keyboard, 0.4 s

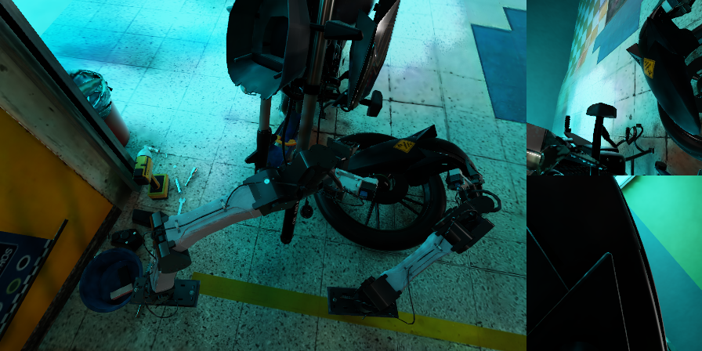R 705 895 547, -11 -20 97, 65 -76 -9, 52. L 208 592 365, 78 33 53, -3 87 -50, 92. Camera 1268, -1 87 49, 100 1 0

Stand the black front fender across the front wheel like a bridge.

R> a35 f7 w34 k1 q4 l5 x40
